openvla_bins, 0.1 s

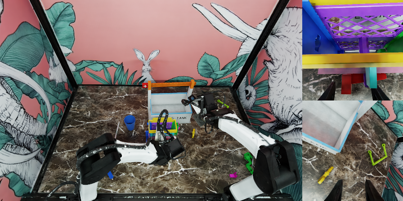R 265 73 894, 11 3 99, 81 -59 -7, 35. L 38 220 879, -4 -8 100, 100 0 4, 53. Camera 887, 1 -64 -76

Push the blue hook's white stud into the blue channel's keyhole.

128 128 128 128 128 128 98 128 128 128 128 128 128 150
